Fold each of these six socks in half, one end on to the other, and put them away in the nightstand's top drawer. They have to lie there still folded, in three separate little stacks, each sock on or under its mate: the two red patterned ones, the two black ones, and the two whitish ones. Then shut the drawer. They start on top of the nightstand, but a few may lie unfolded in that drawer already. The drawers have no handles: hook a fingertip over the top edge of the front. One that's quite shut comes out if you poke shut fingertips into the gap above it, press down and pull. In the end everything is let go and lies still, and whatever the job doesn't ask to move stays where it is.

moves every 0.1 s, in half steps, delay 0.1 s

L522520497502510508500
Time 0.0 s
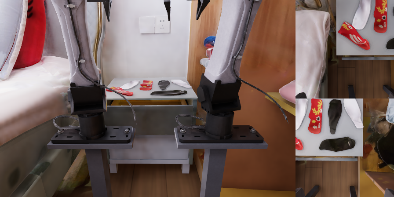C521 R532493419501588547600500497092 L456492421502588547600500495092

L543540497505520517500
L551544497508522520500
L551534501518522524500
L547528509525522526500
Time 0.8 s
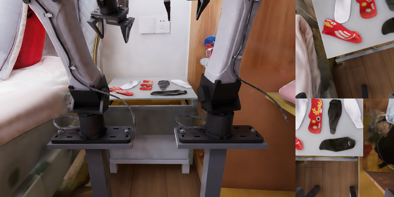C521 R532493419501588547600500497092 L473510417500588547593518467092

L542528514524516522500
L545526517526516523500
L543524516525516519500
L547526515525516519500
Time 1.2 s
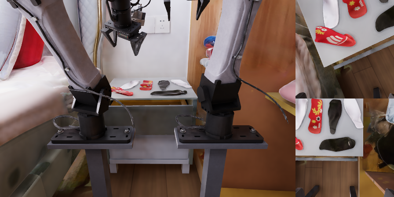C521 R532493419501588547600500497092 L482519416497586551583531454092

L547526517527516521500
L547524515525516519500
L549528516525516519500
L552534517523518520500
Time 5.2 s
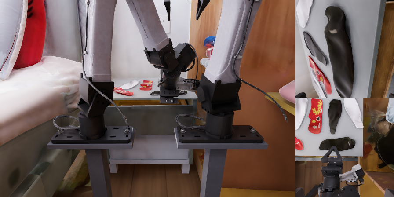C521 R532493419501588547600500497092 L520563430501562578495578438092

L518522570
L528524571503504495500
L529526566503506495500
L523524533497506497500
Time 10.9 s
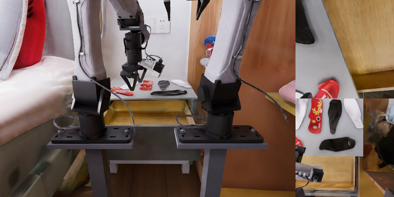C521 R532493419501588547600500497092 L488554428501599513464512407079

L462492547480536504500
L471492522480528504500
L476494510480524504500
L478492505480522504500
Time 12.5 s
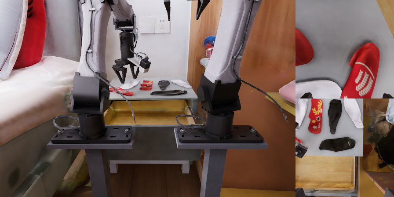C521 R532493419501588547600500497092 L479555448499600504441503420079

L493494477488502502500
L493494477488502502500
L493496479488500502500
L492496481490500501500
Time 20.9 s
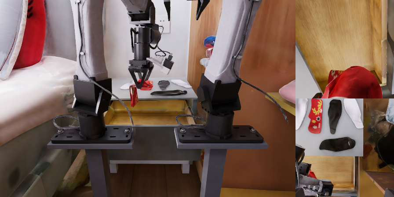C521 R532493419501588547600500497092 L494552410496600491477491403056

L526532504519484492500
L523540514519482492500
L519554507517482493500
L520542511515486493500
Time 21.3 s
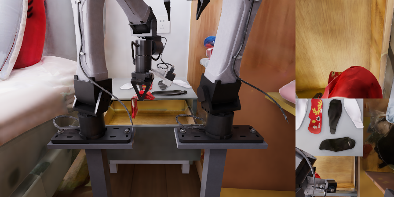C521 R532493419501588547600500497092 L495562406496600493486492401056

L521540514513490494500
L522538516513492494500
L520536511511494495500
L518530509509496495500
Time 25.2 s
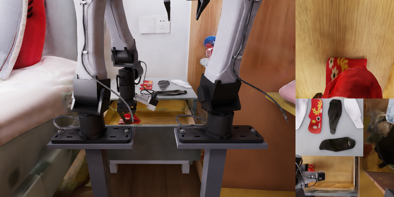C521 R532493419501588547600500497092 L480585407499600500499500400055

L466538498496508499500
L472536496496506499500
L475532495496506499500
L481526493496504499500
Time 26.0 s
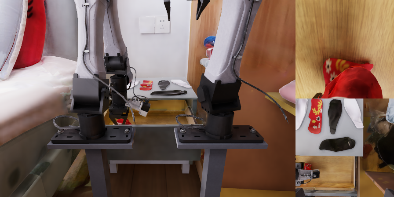C521 R532493419501588547600500497092 L473591408499600501496501400055

L488530489494500500500
L488524489494500500500
L491520490494500500500
L492516488494502500500
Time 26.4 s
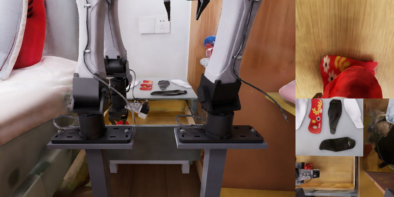C521 R532493419501588547600500497092 L472593408499600501496501400055

L491516486494502500500
L491516486492500500500
L491516486492500500500
L494512487494500500500
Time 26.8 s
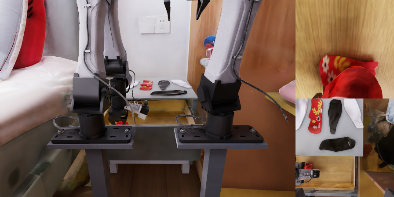C521 R532493419501588547600500497092 L472594408499600501496501400055

L498506494
hold
hold
hold
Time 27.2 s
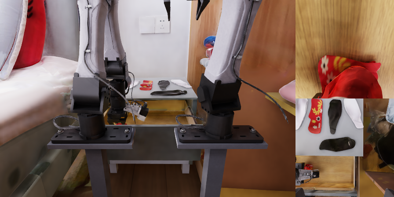C521 R532493419501588547600500497092 L471595407499600499496499400055

hold
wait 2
L499500498497500499523
L499500498499500498523
L501500497499500498514
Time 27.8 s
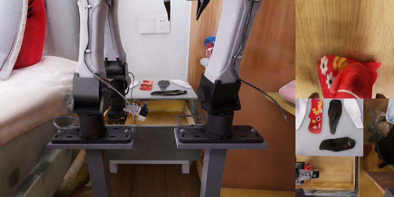C521 R532493419501588547600500497092 L471595407499600499496499400070

hold
hold
hold
L503464501
L503428501
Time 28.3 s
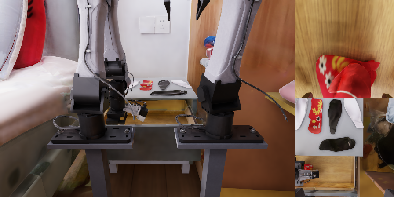C521 R532493419501588547600500497092 L471595407499600498496498400077

L503386501
L503356501
L501358497496484501500
L499370484490468501500
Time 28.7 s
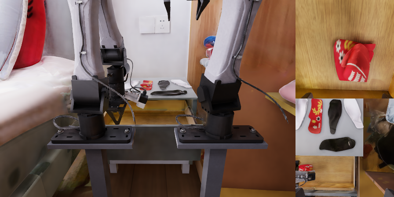C521 R532493419501588547600500497092 L472580410500600504496504400077

L498384482484454501500
L499388490484448501500
L500398519487444500500
L500408540492440500500
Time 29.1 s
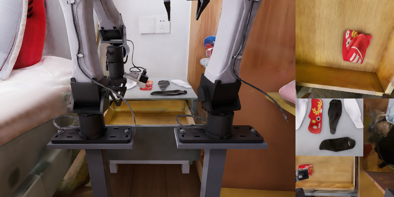C521 R532493419501588547600500497092 L472563412500600502513502401077

L499434557492440500500
L499462563490442501500
L497482545490454501500
L497486551492454500500
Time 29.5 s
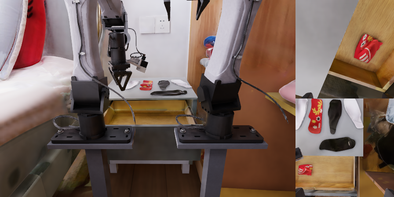C521 R532493419501588547600500497092 L473554424500600501538501407077

L498486561496452499500
L498486561498458501500
L499488565498456501500
L501488569498454501500
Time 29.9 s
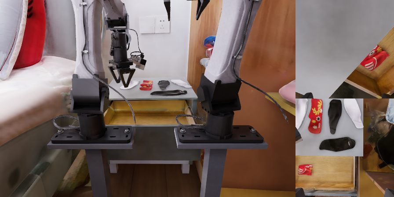C521 R532493419501588547600500497092 L473555434500600499554499416077

L499488563498460501500
L499490563498458501500
L497490566496454501500
L499490559496460501500
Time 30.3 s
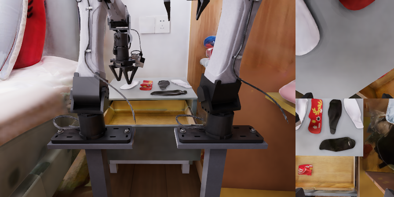C521 R532493419501588547600500497092 L473555445500600500568500427077

L498492561496458501500
L497492551494458500500
L496490554496460501500
L495492531494468502500
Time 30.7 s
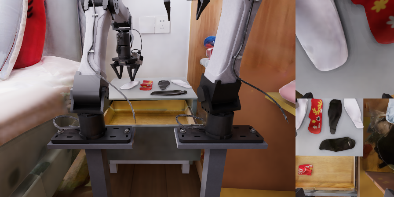C521 R532493419501588547600500497092 L474555457500600501580500440077

L496492520494472500500
L496492520494474502500
L495492525496476501500
L496494522496478501500
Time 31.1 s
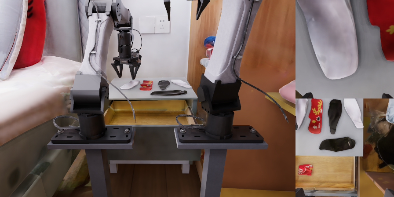C521 R532493419501588547600500497092 L474555463501600500586500449077

L494494514494480502500
L493492513496482501500
L493494513496484501500
L493494513496484501500
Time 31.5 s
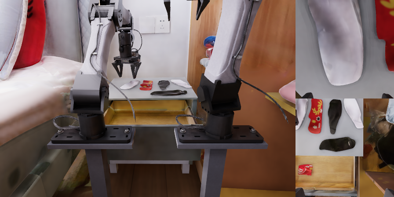C521 R532493419501588547600500497092 L474555466501600500589499455077

L495494512496486501500
L495494506496488501500
L496494499496490501500
L495494497496492501500
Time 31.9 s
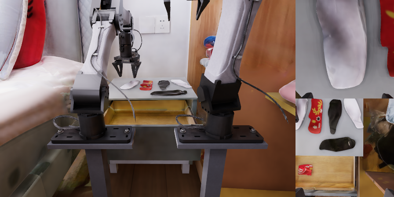C521 R532493419501588547600500497092 L474555469501600500591499459077

L495494497496494501500
L496494499498494501500
L496496499498494501500
L496496499
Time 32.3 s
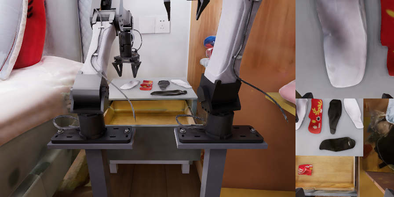C521 R532493419501588547600500497092 L474555468501600499592499460077

L497498499
hold
hold
hold
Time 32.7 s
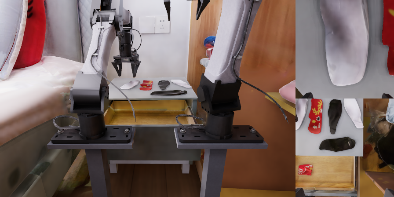C521 R532493419501588547600500497092 L474554468501600498592499462077

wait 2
L501520502
L501538502
L501550502
L501548504
L502542512
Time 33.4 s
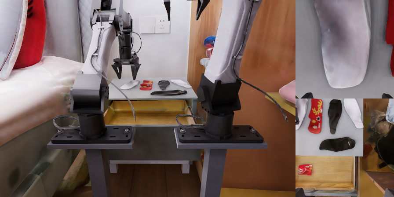C521 R532493419501588547600500497092 L474558467500600496592498462077

L503536516506500500500
L502534514506500500500
L504534511
L502532508
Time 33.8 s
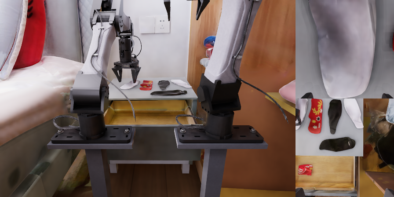C521 R532493419501588547600500497092 L474562467500600496593498462077

L503532510
L503532510
L503528510
L502522508
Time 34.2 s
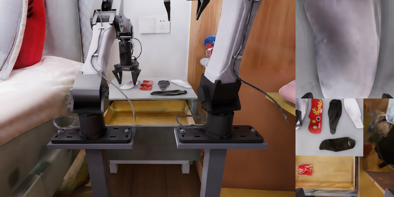C521 R532493419501588547600500497092 L474565467500600497593498462077

L502518508
L502516506
L502514506
L503514503
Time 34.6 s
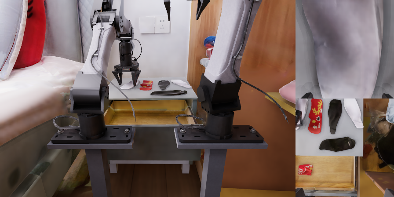C521 R532493419501588547600500497092 L474566468500600497593498462077

L502510506
L502506506
L502502506
hold
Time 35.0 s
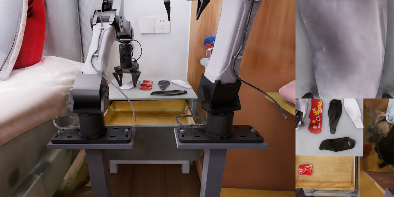C521 R532493419501588547600500497092 L474567468501600498593499462077

hold
hold
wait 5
L499506496
L498512494
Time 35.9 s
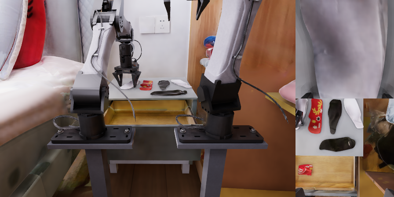C521 R532493419501588547600500497092 L474567468501600499593499462077

L499516496
L499512498
L499512496500500500495
L499512496498500501495
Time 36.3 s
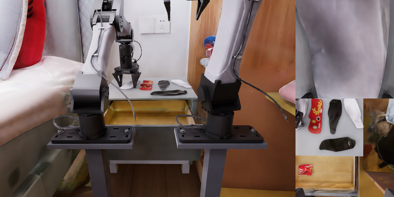C521 R532493419501588547600500497092 L474568468500600498593499462077

L501512496498500501493
L503512495498500501493
L501512497500500500493
L501512496500500500493
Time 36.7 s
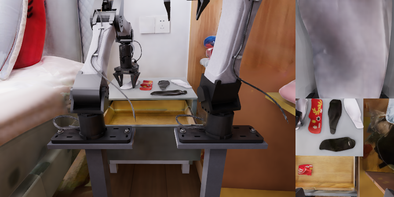C521 R532493419501588547600500497092 L473568468500600499593500462068

L499512496498498501493
L498512494498500501493
L499512496498500501493
L499512496498500501493
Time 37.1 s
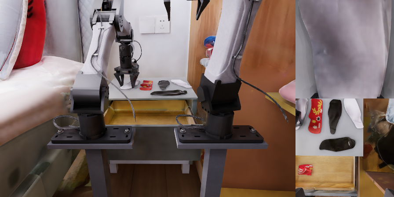C521 R532493419501588547600500497092 L473568468500600499593500462058

L499512496498500501493
L499512496498500501493
L498512494497500499495
L498512494497500499495
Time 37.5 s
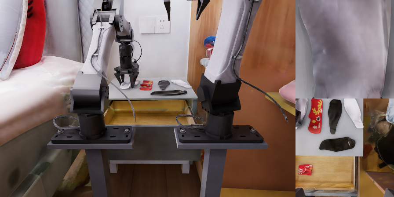C521 R532493419501588547600500497092 L473568468500600499593500462055

L500512494498500501506
L502512493
L500512494
L498512494
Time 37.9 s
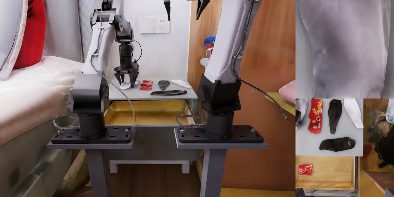C521 R532493419501588547600500497092 L473568468500600500593500462055

L498512492
L500512494
L500512494
L500512492
L498488492
L498464492
L499422496
L501380496
L500350487504516499500
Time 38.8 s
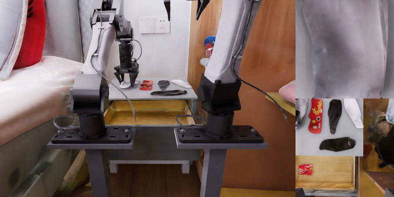C521 R532493419501588547600500497092 L473565469500600499593500462055

L498348465504532501500
L495382422494542502500
L496386407496546501500
L496396405498544501500
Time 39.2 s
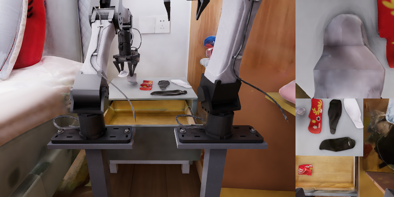C521 R532493419501588547600500497092 L473552465500600498588499453055

L497420403500544500500
L499442404504546499500
L500454406506546498500
L503452424514546498500
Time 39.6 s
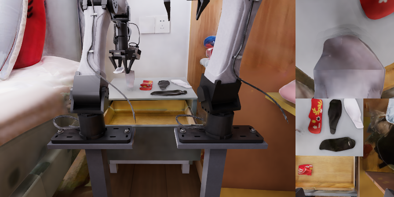C521 R532493419501588547600500497092 L472546448499600491578495437055

L506452433520546496500
L509454434520546496500
L508460432518548497500
L508466432518548497500
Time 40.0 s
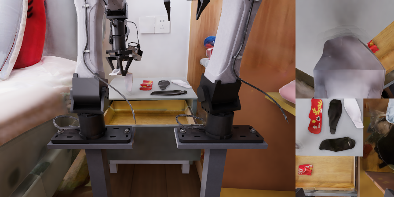C521 R532493419501588547600500497092 L471544433499600491565494424055

L506470433516546497500
L505486436515546495500
L504502440515548495500
L506512444513546496500
